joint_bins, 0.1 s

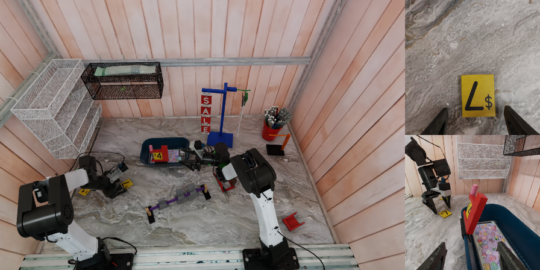R joints 24 130 60 69 -56 -1, 400 24 123, 18 98 0, 98 -18 1, 60. L joints 16 97 47 -26 27 63, 315 317 20, 31 -38 -87, -77 -64 0, 65. Camera -114 -51 893, 64 -2 -77, -3 -100 0

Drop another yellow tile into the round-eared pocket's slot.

128 128 128 128 128 128 168 128 128 128 128 128 128 184
